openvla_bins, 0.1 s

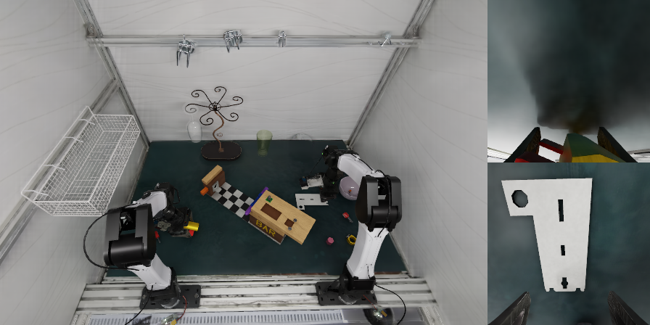R 351 134 980, -2 64 77, 2 -77 64, 78. L -226 276 902, 35 63 69, 2 -75 67, 55. Camera 887, 1 -65 -76

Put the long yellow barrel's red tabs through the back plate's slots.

128 128 128 128 128 128 210 128 126 128 129 128 128 37
